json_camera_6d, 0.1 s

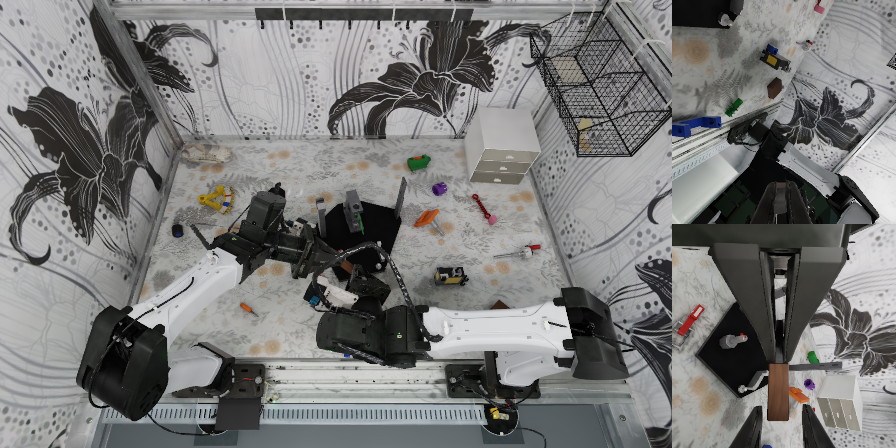R 41 106 746, -16 -55 82, 36 -81 -47, 29. L 2 75 776, 92 22 33, 36 -82 -45, 5. Camera 903, -1 -52 -86
{"right": {"position": [0.041, 0.106, 0.746], "rotation": [-0.921, -0.219, -0.323, 0.358, -0.805, -0.473], "gripper": 0.029}, "left": {"position": [0.002, 0.075, 0.776], "rotation": [-0.173, -0.534, 0.827, 0.360, -0.816, -0.452], "gripper": 0.005}}

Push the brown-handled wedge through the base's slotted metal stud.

{"right": {"position": [0.036, 0.102, 0.752], "rotation": [-0.918, -0.216, -0.331, 0.357, -0.815, -0.458], "gripper": 0.030}, "left": {"position": [0.002, 0.075, 0.776], "rotation": [-0.173, -0.535, 0.827, 0.360, -0.816, -0.453], "gripper": 0.000}}
